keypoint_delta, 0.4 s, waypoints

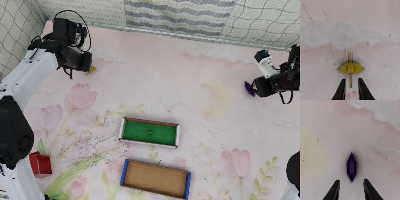R 403 702 323, -13 94 31, 93 0 37, 39. L -242 699 413, 8 92 39, 98 0 -18, 21. Camera 767, 1 94 35, 100 -1 0

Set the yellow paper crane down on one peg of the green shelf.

R499527507496501497505500500 L500514505505500502496500503
